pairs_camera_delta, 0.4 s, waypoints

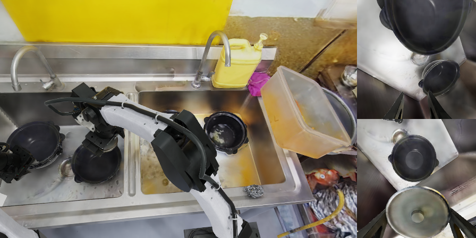R -238 73 757, -26 44 86, 49 -71 52, 87. L -497 159 782, 4 27 96, 55 -81 21, 35. Camera 1000, 12 -52 -84

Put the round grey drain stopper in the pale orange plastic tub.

R: position x=+116 y=-42 z=-61 rotation rx=+2.1 ry=+6.1 rz=+16.6 grip=-17 | L: position x=+74 y=+36 z=+42 rotation rx=+0.3 ry=+5.7 rz=+2.4 grip=+1
